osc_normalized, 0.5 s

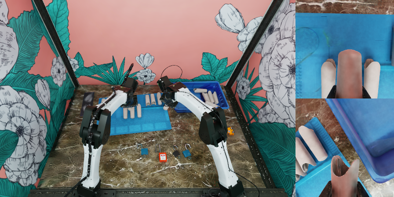R 498 -78 101, 43 -9 -90, -51 -85 -16, 30. L 501 164 81, 42 0 -91, 11 -99 6, 29. Camera -119 64 891, 64 -1 -77, -1 -100 1

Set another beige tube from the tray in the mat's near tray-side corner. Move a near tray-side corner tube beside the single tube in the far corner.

[-0.234, 0.244, -0.141, -0.090, 0.019, 0.254, 0.83, 0.135, 0.353, -0.011, -0.013, -0.026, -0.006, 0.81]
